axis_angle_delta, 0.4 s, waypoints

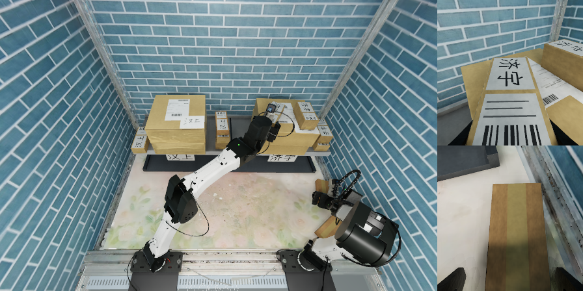R 271 -477 29, 67 -16 -72, -26 -97 -2, 89. L 452 -153 377, 86 -49 -15, -50 -87 -1, 62. Camera -103 70 881, 64 -2 -77, -1 -100 2

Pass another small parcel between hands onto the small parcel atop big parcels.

right position: 1.5 -1.0 -0.4; rotation: -0.85 -0.36 -0.38 2.1; gripper: 8.8
left position: -0.4 0.2 -0.4; rotation: 0.91 0.40 -0.08 0.7; gripper: 7.9
